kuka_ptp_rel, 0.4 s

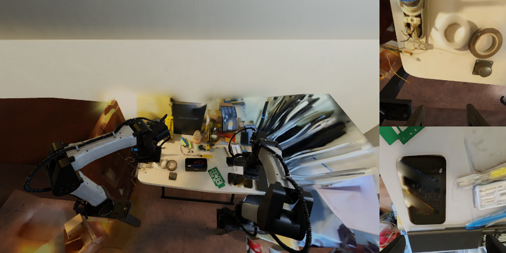R joints -8 75 52 -64 0 -94, 212 -342 86, 6 -1 -100, 100 -7 6, 83. L joints -45 90 76 -77 0 -50, 190 118 136, 0 0 -100, 9 -100 0, 45. Camera -126 -69 826, 62 3 -79, 8 -100 2

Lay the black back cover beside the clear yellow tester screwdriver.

R: PTP_REL {A1 -0.06, A2 -0.16, A3 0.66, A4 -0.64, A5 0.00, A6 0.05}
R: GRIP(83.5)
L: GRIP(45.7)
